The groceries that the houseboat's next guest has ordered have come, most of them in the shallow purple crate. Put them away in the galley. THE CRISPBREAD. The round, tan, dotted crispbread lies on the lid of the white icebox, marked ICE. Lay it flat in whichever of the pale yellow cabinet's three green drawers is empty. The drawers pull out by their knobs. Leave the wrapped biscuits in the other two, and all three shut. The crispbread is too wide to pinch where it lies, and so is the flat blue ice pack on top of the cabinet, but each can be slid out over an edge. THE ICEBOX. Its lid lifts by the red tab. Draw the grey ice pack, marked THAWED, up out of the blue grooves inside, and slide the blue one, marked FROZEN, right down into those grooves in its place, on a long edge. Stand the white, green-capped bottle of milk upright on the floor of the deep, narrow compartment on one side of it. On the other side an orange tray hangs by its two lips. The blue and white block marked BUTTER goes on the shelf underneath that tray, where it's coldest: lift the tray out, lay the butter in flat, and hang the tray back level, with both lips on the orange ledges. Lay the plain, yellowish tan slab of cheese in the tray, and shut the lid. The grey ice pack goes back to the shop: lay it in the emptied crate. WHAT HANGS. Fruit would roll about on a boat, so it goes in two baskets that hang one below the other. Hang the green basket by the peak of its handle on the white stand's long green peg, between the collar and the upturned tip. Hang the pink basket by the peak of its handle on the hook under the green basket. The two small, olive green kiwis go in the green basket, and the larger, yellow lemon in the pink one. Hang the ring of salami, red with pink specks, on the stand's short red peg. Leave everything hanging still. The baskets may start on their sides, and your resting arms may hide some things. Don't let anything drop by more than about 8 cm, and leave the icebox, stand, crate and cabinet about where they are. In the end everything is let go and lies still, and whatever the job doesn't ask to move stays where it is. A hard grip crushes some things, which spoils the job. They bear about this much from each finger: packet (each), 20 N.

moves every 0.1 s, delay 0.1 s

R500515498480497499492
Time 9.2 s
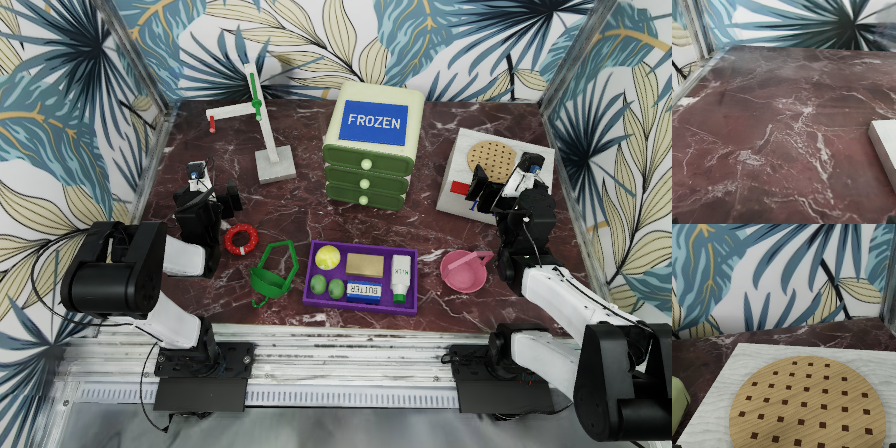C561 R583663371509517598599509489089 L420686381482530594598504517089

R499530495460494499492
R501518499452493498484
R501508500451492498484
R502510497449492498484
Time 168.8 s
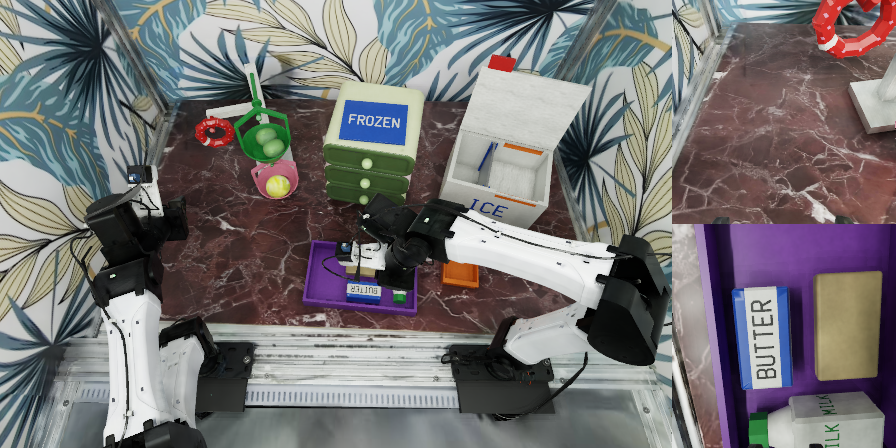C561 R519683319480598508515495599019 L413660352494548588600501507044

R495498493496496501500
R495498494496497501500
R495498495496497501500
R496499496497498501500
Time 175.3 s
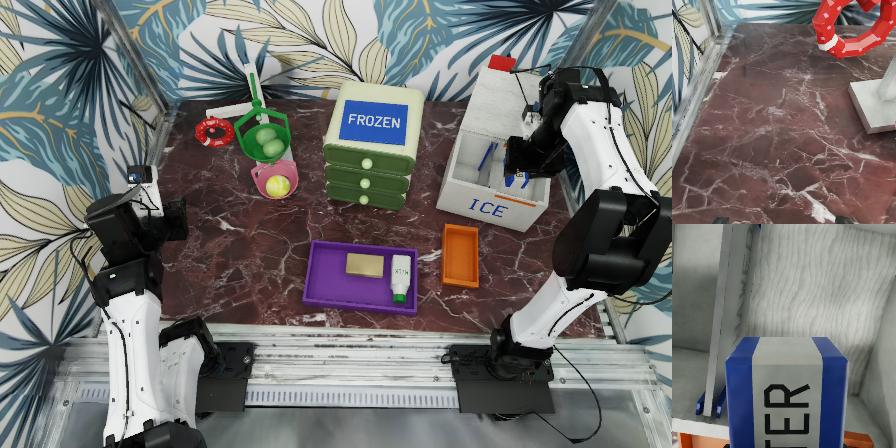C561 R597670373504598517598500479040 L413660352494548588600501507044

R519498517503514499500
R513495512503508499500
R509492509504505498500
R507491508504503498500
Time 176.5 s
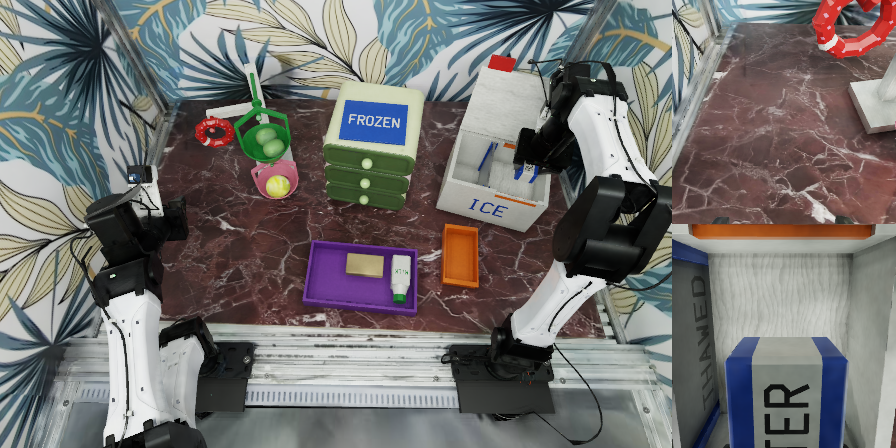C561 R602670377507598519594500467040 L413660352494548588600501507044

R500498501
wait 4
R501513506503500499500
R502526511506500499500
R501541508505501499500
R500547502503501499500
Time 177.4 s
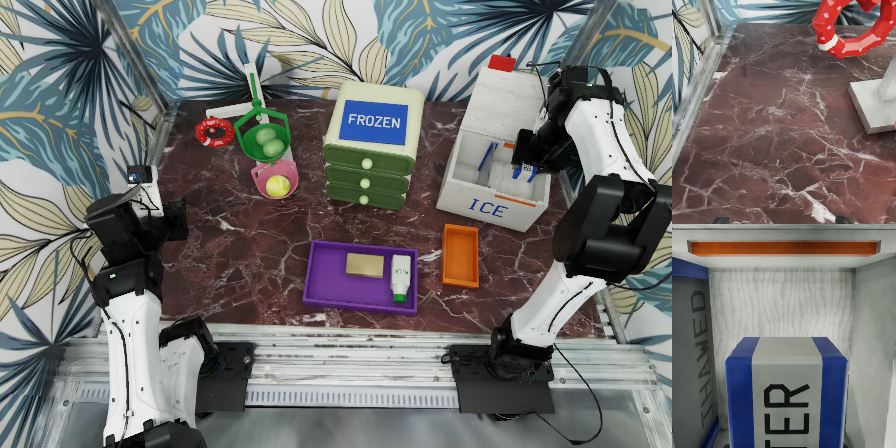C561 R602677378507598521594500467040 L413660352494548588600501507044

R500538500502501499500
R500530501
R500523500501500500500
R499523496
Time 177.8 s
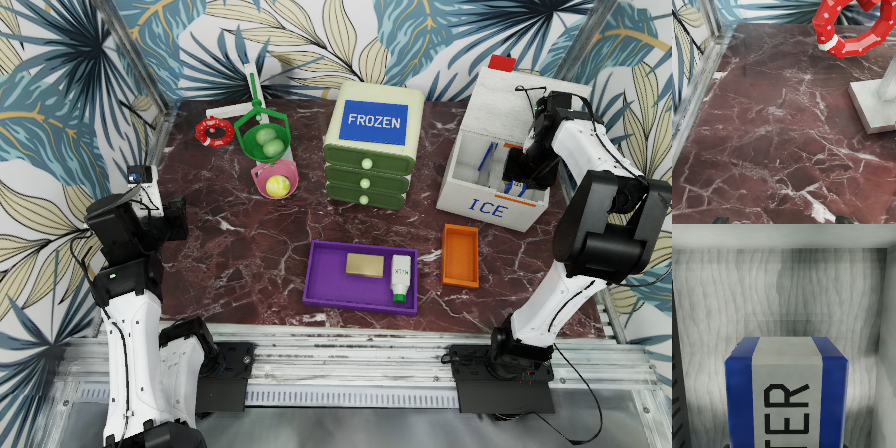C561 R602687377508597521594500466040 L413660352494548588600501507044

R498517495
R498514494
R498509496
R498507496
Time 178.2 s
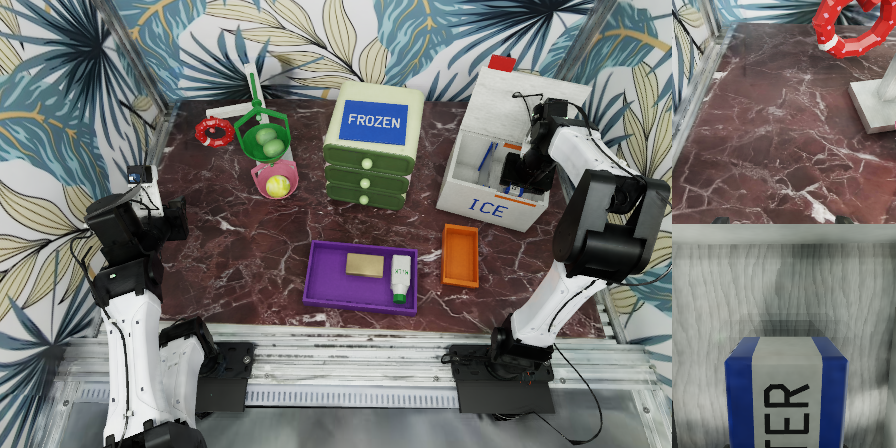C561 R602690378508597522594500466040 L413660352494548588600501507044

R498508494
R498508493497500501500
R498507494497500500500
R498504496
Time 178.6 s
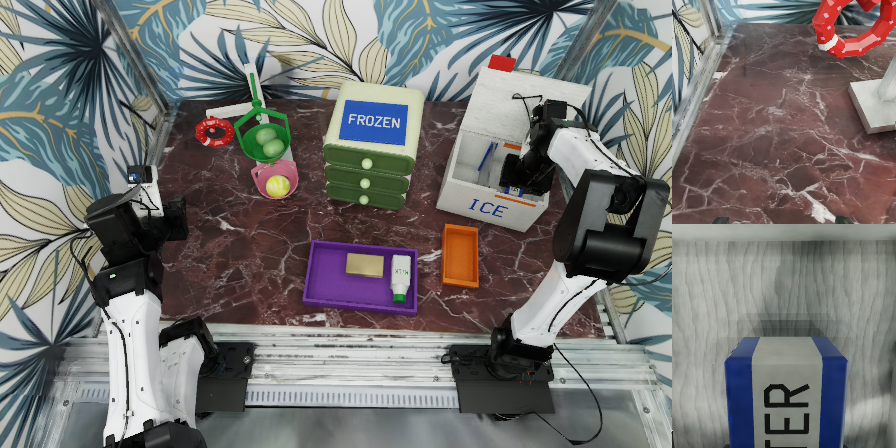C561 R602691377508597521594500466040 L413660352494548588600501507044

R499503497
R500503498
R500502499
hold
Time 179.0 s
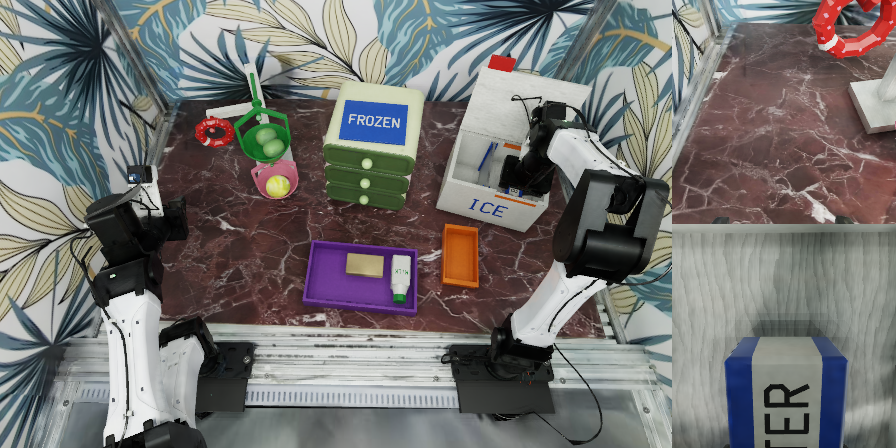C561 R602691376508598521594499466040 L413660352494548588600501507044

hold
hold
hold
hold
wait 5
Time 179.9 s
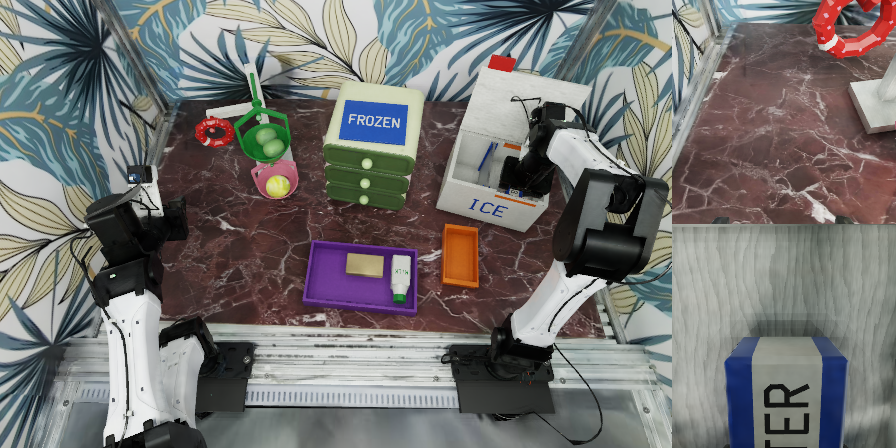C561 R602692376508598520594499466040 L413660352494548588600501507044

hold
R500499500500500500514
R500499500500500500510
R500499500500500500506
hold
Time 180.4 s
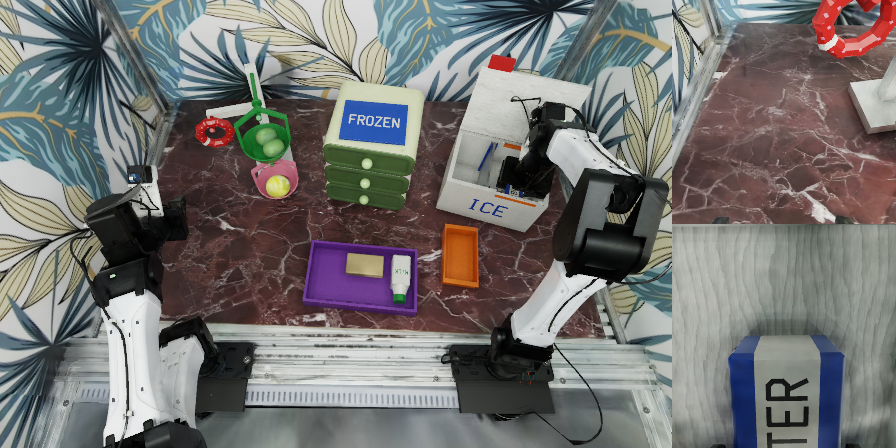C561 R602692376508598520594499466051 L413660352494548588600501507044

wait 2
R499488495498500501500
R498478490495500501500
R498461490496500501500
R498450491497500501500
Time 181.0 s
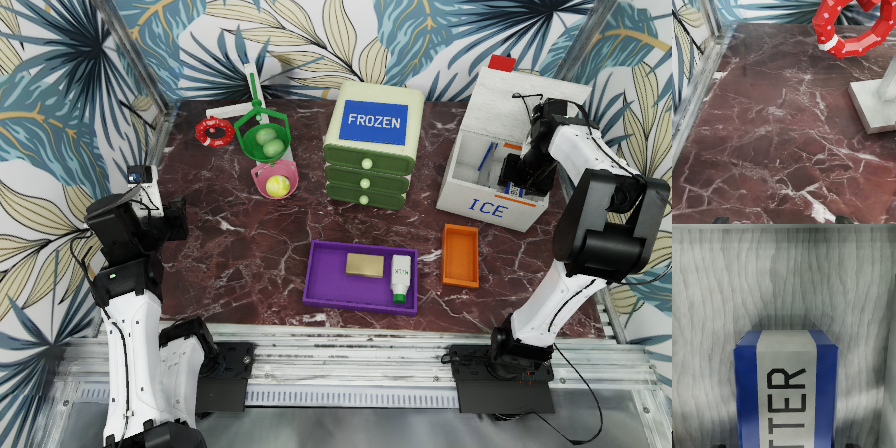C561 R602687376508598518594499466051 L413660352494548588600501507044

R495446491501500500500
R491444490504500499500
R476460474508499498500
R461473462512498498500
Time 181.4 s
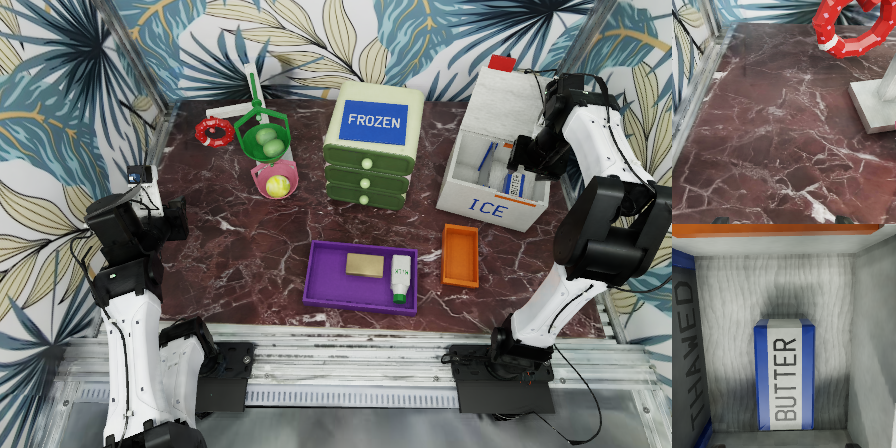C561 R601672375509597522594499465051 L413660352494548588600501507044

R447492446512497498500
R445502443513498498500
R448512447514499498500
R450519450515501498500
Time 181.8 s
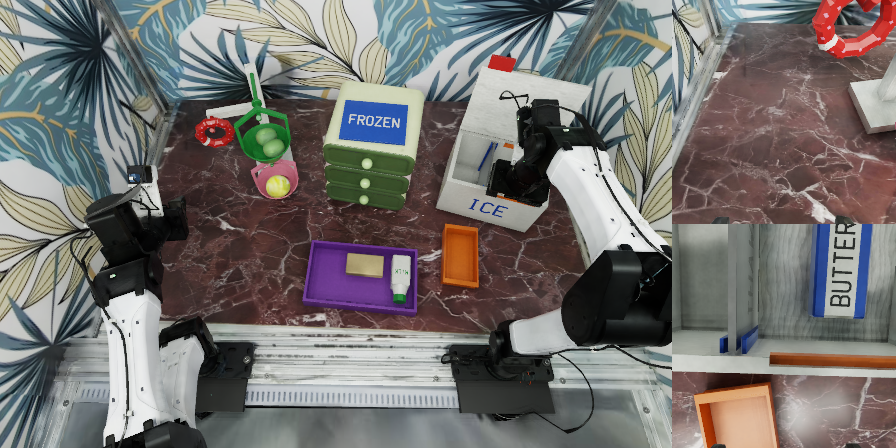C561 R581672354509595531596499472051 L413660352494548588600501507044

R453526454514501499500
R456530458514501500500
R466527468511501500500
R474523475509501500500
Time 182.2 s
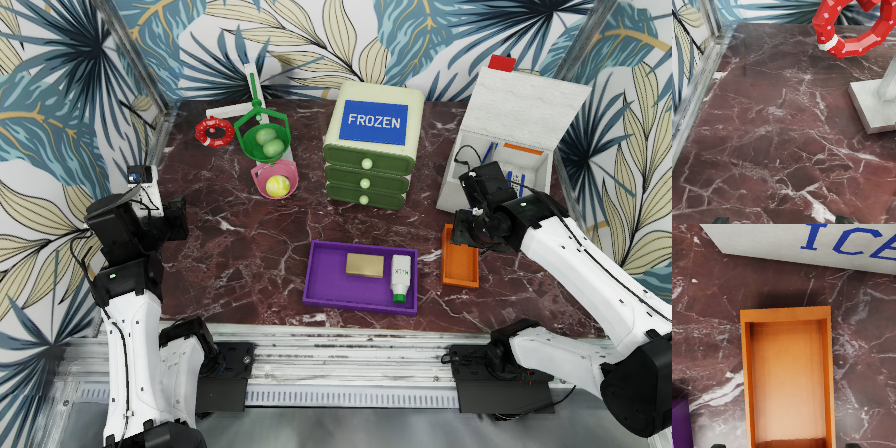C561 R566681339508592539598500480051 L413660352494548588600501507044

R484515485507502500500
R488512489505500500500
R495506495505501500500
R499503499504501500500
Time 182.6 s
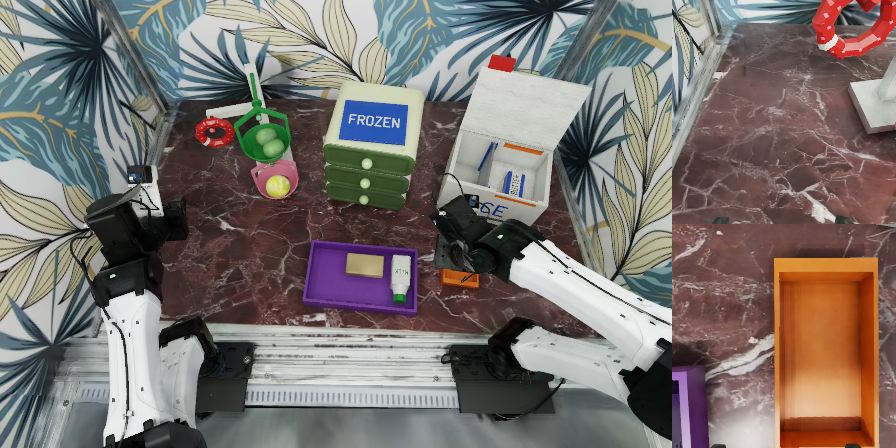C561 R558686332508590542599499483051 L413660352494548588600501507044

R502501501504502500500
R502501501503501500500
R502501500
R502502500
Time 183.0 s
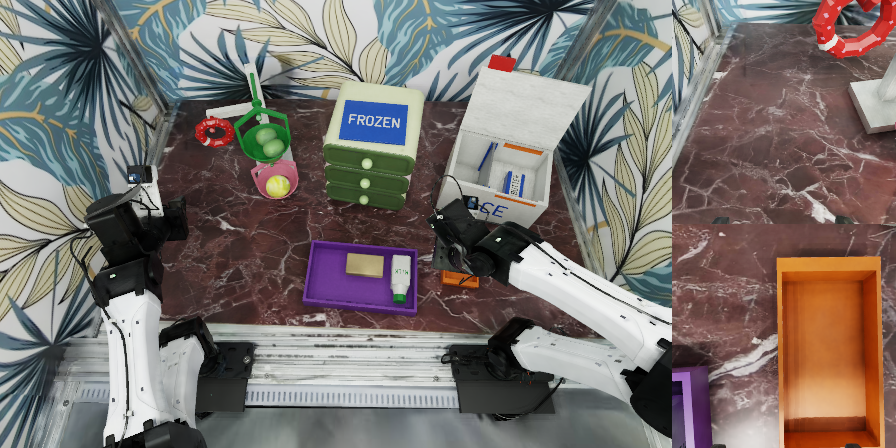C561 R558686332508590543598500482051 L413660352494548588600501507044

hold
hold
hold
hold
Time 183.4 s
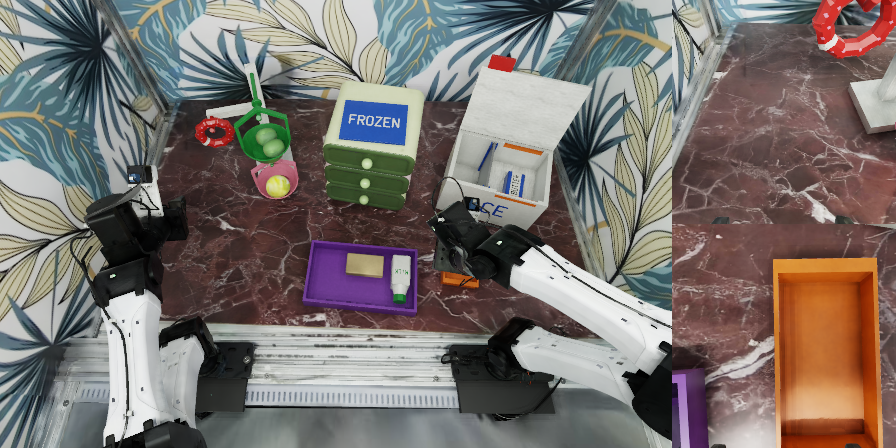C561 R559687332508589545598500482051 L413660352494548588600501507044

hold
hold
R495509511502498502492
R491518522504497504492
R493527525503497503484
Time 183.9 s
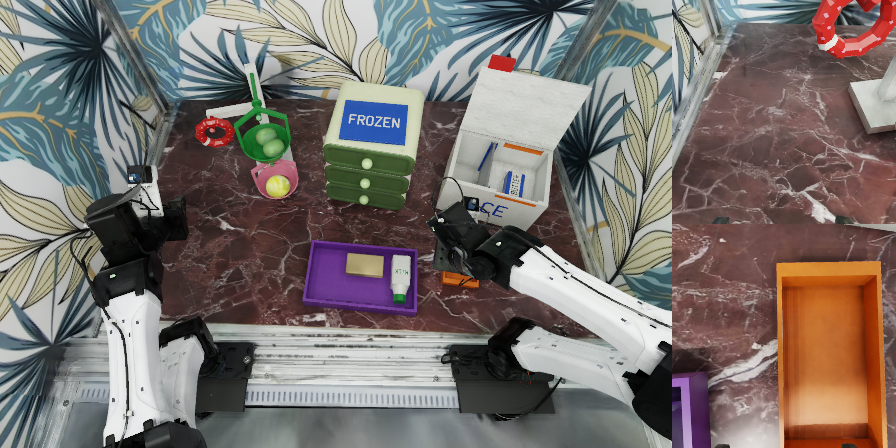C561 R558689334507588547598501483043 L413660352494548588600501507044

R495530524502498502484
R495525520502497502484
R495521517502497503490
R495518516501498503494
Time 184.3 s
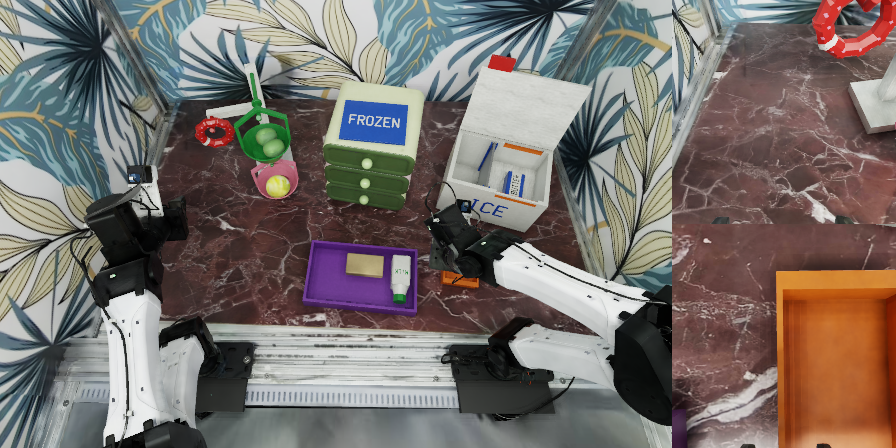C561 R559699339509588547598500482022 L413660352494548588600501507044

R496518515500498503500
R498518511499498502500
R500517506498499501500
R499511503
